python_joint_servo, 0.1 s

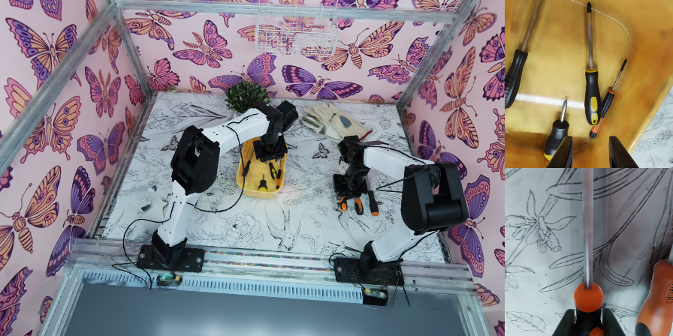R joints 12 93 54 -55 -1 13, 241 -252 29, -7 0 -100, -1 -100 0, 21. L joints -41 122 108 -66 1 -55, 337 7 95, 10 -11 -99, 23 -97 13, 28. Camera -198 48 854, 55 2 -84, 6 -100 1
right.servo_j([0.206, 1.616, 0.950, -0.966, -0.013, 0.226])
right.gripper.move(0.021)
left.servo_j([-0.714, 2.131, 1.883, -1.158, 0.022, -0.962])
left.gripper.move(0.028)

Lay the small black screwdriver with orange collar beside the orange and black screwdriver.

right.servo_j([0.196, 1.633, 0.931, -0.880, -0.001, 0.199])
right.gripper.move(0.000)
left.servo_j([-0.715, 2.167, 1.913, -1.147, -0.011, -0.992])
left.gripper.move(0.027)
